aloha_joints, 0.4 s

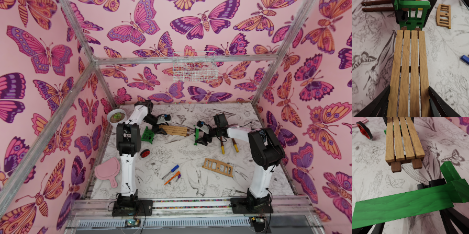R joints 17 112 66 -10 -40 -43, 396 -73 59, 22 74 -63, 95 -30 -2, 91. L joints -6 134 116 -75 45 93, 430 137 93, -11 -70 -71, -99 15 0, 65. Camera -125 71 887, 64 0 -77, -2 -100 -2
[-0.112, 2.345, 2.032, -1.302, 0.777, 1.626, 0.71, 0.291, 1.959, 1.150, -0.171, -0.703, -0.747, 0.99]

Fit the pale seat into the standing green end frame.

[-0.112, 2.347, 2.035, -1.309, 0.781, 1.628, 0.27, 0.289, 1.954, 1.162, -0.165, -0.727, -0.748, 1.00]
